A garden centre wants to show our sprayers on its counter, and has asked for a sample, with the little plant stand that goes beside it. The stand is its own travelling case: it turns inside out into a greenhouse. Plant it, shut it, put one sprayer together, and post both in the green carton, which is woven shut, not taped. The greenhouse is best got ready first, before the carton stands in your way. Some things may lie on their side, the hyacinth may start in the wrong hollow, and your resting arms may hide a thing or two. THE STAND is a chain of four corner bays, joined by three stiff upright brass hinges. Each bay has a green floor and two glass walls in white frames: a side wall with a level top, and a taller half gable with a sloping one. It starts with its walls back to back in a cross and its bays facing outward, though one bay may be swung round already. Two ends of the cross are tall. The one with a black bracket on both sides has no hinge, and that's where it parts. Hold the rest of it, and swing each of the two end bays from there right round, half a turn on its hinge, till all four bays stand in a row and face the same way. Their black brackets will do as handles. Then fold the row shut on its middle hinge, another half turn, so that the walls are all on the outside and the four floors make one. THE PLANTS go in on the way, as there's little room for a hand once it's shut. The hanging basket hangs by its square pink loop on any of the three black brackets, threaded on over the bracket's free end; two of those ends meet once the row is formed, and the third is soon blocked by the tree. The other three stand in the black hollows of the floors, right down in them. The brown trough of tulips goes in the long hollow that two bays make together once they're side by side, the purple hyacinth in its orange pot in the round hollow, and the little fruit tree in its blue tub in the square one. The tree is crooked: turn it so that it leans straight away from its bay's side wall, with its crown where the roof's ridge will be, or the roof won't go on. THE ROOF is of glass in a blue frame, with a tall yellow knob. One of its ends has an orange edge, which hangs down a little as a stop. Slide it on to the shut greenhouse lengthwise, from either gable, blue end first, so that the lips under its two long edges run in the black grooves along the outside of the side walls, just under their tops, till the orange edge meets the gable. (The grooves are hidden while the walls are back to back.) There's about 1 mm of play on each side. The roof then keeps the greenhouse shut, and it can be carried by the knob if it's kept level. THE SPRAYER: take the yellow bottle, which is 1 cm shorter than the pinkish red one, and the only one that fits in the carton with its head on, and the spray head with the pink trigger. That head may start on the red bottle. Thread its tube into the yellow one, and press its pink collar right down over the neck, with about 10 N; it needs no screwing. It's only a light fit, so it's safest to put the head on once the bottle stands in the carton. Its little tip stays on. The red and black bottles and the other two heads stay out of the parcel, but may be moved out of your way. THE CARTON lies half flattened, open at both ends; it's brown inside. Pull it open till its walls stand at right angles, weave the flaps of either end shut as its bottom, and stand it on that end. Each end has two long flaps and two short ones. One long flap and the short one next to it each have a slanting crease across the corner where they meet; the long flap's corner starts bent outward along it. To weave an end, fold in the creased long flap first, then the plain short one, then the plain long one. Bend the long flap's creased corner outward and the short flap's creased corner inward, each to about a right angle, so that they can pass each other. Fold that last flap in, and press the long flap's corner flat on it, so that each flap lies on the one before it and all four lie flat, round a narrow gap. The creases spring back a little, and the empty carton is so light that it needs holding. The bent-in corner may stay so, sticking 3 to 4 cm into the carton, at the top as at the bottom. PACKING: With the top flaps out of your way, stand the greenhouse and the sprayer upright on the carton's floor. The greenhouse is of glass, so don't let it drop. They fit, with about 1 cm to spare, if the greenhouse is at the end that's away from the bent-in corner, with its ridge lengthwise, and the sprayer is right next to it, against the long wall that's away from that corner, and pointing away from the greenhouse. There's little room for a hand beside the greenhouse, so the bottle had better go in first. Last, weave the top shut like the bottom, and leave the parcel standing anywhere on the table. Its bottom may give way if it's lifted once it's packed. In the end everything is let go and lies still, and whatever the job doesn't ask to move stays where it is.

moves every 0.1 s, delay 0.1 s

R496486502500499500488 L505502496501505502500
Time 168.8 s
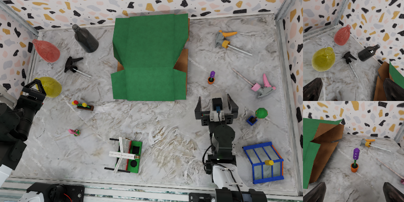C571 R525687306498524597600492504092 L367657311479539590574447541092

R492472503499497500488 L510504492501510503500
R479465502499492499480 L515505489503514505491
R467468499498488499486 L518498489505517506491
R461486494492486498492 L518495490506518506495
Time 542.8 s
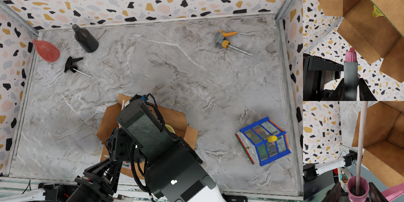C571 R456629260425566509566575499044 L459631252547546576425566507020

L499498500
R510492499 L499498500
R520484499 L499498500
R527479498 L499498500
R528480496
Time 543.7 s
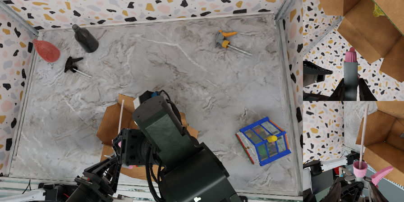C571 R464619259424564512565576502045 L459630252547545576426567506020

R502508499496498498500
R501507500496499498500
R501506501497499498500
R501506501497499498500
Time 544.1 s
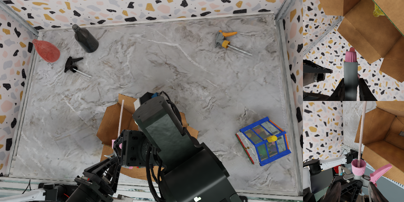C571 R464620258425565511565576501045 L459630252547545576426567506020

R501506501497499498500
R501506501497499499500
R501506501497499499500
R501506501497499499500
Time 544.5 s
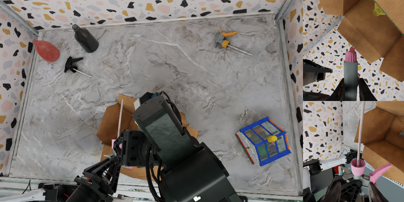C571 R464620258425565511565576501045 L459630253547545576426567506020

R501506501497499498500
R501506501497499498500
R501506501497499498500
R501506501
R501506501
R501505501
R501503500
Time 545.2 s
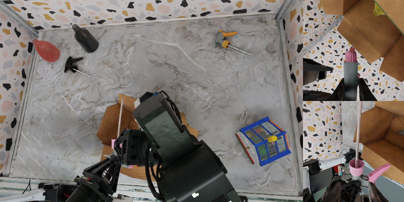C571 R464621259426566509566575500045 L459630253547545576426567506020

hold
hold
R512492499
R523482498500501500500
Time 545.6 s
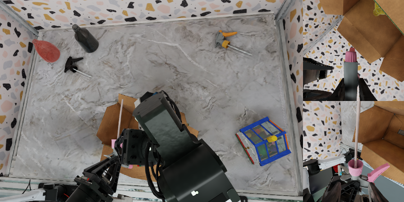C571 R465621258426566509567575500045 L459630253547545576426567506020

R531484496507504497500 L499494501496498497490
R534493490511505494500 L500487502492497495490
R533504488515507491500 L501483503486496491490
R534508492518510489500 L504485505482495488490
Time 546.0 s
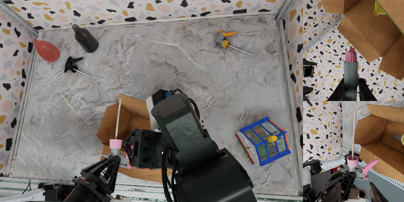C571 R474615257427566519568573504045 L458625253547546575429571501020

R534510497520512488500 L504496505478495488490
R532509504522514488500 L505503503476495489490
R531508508524514489500 L506505501475496489490
R531507510525515489500 L507504500475496488490
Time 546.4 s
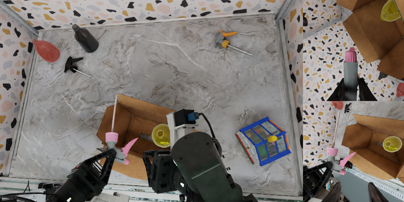C571 R484618253438568539576564509045 L458622256548554569440577481020

R529506511525516490500 L507504500475496487490
R527506511525516490500 L508504499474496487490
R518511510524517491500 L509503499474496486490
R510517511522519493500 L510503499474496486490
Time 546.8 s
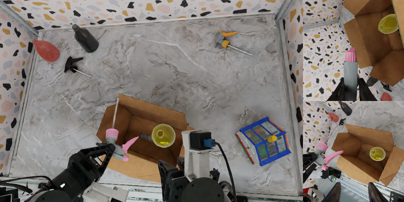C571 R491622249448564557584552518045 L458621258551562560452578460020

R502519511520520495500 L510503499474496486490
R502516514520524499500 L510503498474496486490
R502513515520526501500 L510503498474496485490
R502513513520525503500 L511503498474497485490
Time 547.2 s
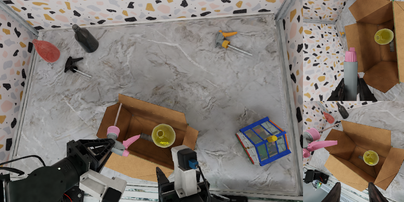C571 R487632247456560567589539523045 L458621260555568549466572440020

R501514511519524503500 L511502498475497484490
R499518508519522501500 L512500498475497484490
R499518506518519501500 L513499498475497484490
R499516504518516501500 L514497498475497483490
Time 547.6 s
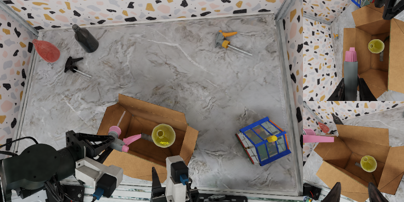C571 R483640246468551580593534515045 L458622262560570538480560422020

R504506506514513503500 L514496499475497483490
R507498507511510504500 L515496499475497482490
R509493508509507504500 L516495500475497481490
R508493506508504502500 L517495501476497481490
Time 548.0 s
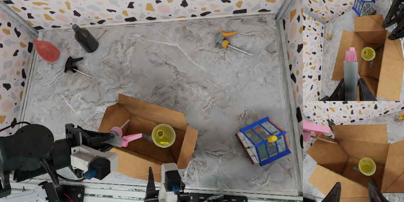C571 R482643246475546585594534509045 L458622263566570529492545411020

R507494505508503501500 L516497500476498482490
R507495505507502500500 L515496500478498482490
R506495505507502500500 L517498500482500486490
R506495505507501500500 L519500500486501490490
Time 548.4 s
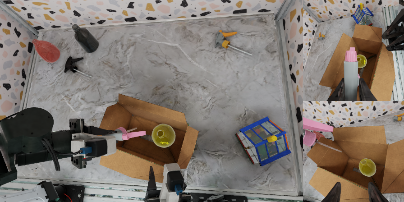C571 R482643246476545586593535508045 L460624265573566518505522402020

R506496505507501499500 L524503501490503495490
R506496505507502499500 L528512505491503499490
R505496504507502499500 L531517508492503502490
R505496504507502499500 L530517507493503503490
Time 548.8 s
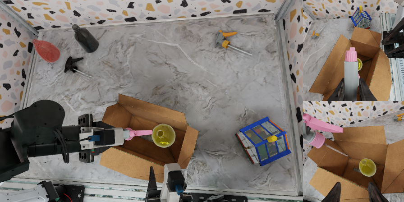C571 R482643247475545586593536508045 L465628267572568513506513401020

R506495505507501499500 L528514505494504504490
R506495505507501499500 L526514503495504504490
R505495505507501499500 L518511501496503503490
R505496504507501499500 L516513500496503504490
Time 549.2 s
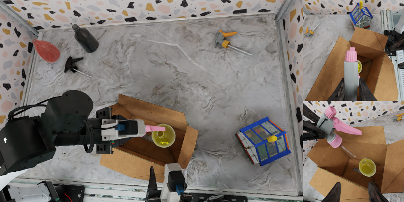C571 R482643247475545586593536508045 L472632269569572510505509401020

R505496504507501499500 L515512500496503504490
R505496504507501499500 L517511502496503503490
R505496504507501499500 L514511500496502503490
R505496504507501499500 L512511499496502503490
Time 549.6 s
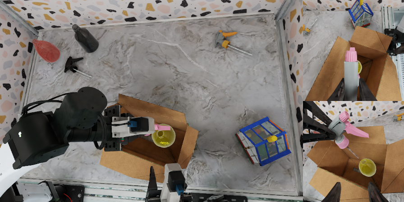C571 R483643247475545586593536508045 L475635270566575508504507400020

R505496504506501499500 L512508499497502502490
R504497504505501499500 L512507499497503502490
R502497503503501500500 L512509499497503502490
R502498502 L512510499497503503490
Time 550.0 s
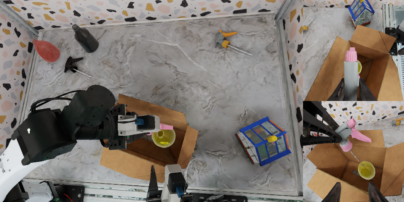C571 R483642247476541588594534509045 L477637271564576507505506400020

R501499501 L512511498497503502490
L511508498497503501490
L508506497497503501490
L507504497498503500490
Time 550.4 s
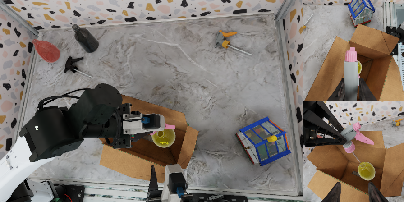C571 R483642247477541588593534509045 L478638271563578507504505400020

L507503497498503500490
L507504497498503500490
L507504497498503500490
L507504497498503500490
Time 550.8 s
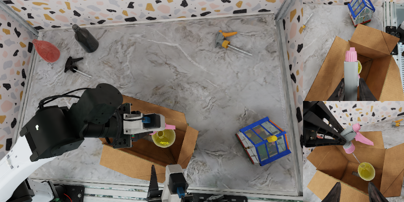C571 R484642248477540589594534509045 L478638271562578506504505400020

L507503497498503500490
L507503497498503500490
L507504497498503500490
L507505497498503500490
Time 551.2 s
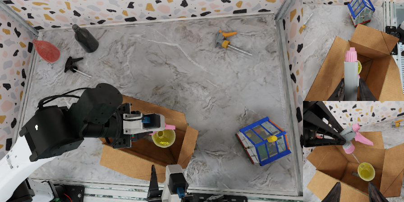C571 R484642248477540589594534509045 L478638271562578506504505400020

L508505497498503500490
L508505497498503500490
L508505497498503500490
L508505497498503500490
L508505497498503500490
L506504497498502500490
L504502497
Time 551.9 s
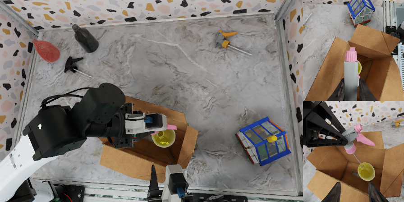C571 R484642248477540589594534509045 L479640271562579505504504400020

L502498497
L501497497
L501498497
L501498497
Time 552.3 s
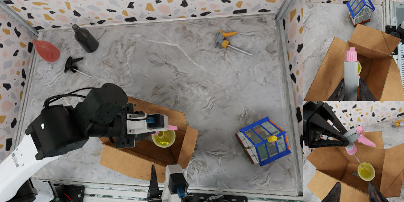C571 R484642248477540589594534509045 L479640271562579505503504400020

L501499497
L501498497
L502499497
L501498497
L501498497
L501498497
L501498498
L501499498
L501498498
L501499498
L501499498
L502501498
L503503498
L503504498
L504506499
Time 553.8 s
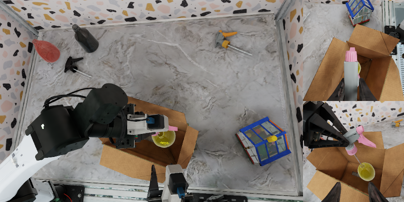C571 R484642248477540589594534509045 L480640271561579504503503400020

L503508500
L503507500500500498490
L502507500
L502501500501500496490
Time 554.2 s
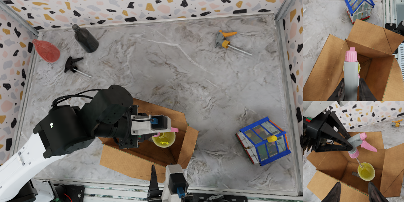C571 R484642248477540589594534509045 L480645271559580503503502400020

L501498499502500495490
L500495499502500494490
L499501499503500494490
L500507500503500494490
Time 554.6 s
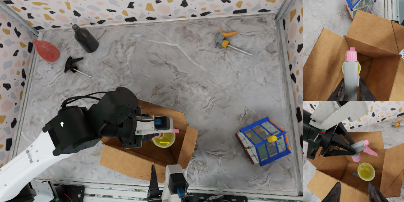C571 R484642248477540589594534509045 L480650271558581502503501400020

L499515502503500494490
L501515504503500494490
L502506505503500494490
L503501505504500493490
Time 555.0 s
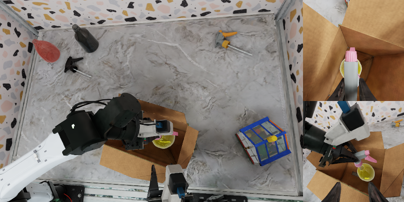C571 R484642248477540589594534509045 L479660270557582501503500400020

L502498504504500492490
L500500502503500494490
L500498503503500494490
L501494503503500494490
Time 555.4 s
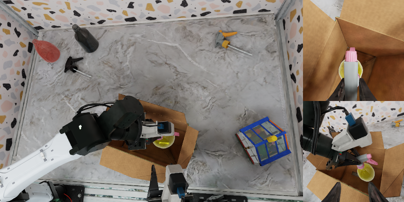C571 R484642248477540589594534509045 L480665271559581502503500400020

L500495503503500494490
L499495502503500495490
L498495502503500495490
L498494502503500495490
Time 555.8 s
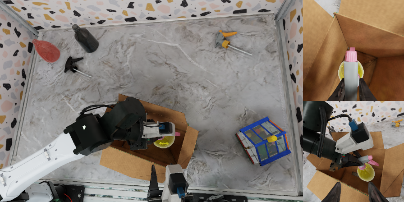C571 R484642248477540589594534509045 L480668271559581502503500400020

L498492502503500495490
L498490502503500495490
L498490502502500496490
L497490501502500496490
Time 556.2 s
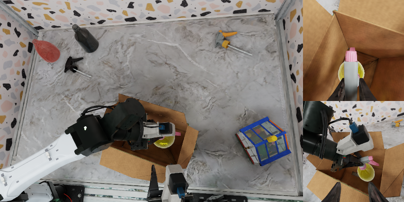C571 R484642248477540589594534509045 L481669271560580503503501400020

L497490501502500496490
L497490501502500496490
L497490501502500497490
L496490501501500497490
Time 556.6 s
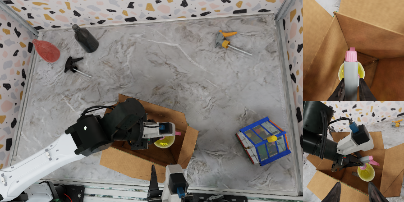C571 R484642248477540589594534509045 L481669271560580503503502400020

L496491501501500497490
L496491501501500497490
L496491501501500497490
L496490501501500497490
L496491501501500497490
L496491501501500497490
L497491501502500497490
L497491501502500497490
L497491501502500497490
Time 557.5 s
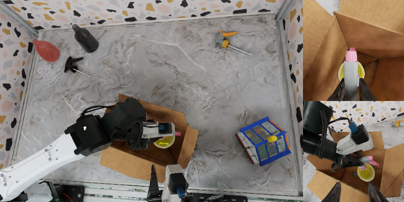C571 R484642248477540589594534509045 L481669271561580503503501400020

L497491501502500497490
L498491502502500497490
L498491502502500497490
L498491502502500497490
L498491502502500497490
L498491502502500497490
L498491502502500497490
L498492502502500497490
L499494501
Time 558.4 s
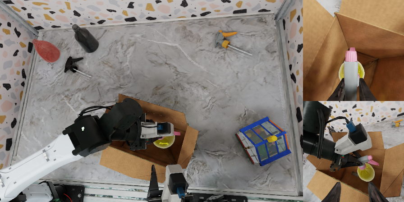C571 R484642248477540589594534509045 L480667271562578504503502400020

L500498501
hold
hold
hold
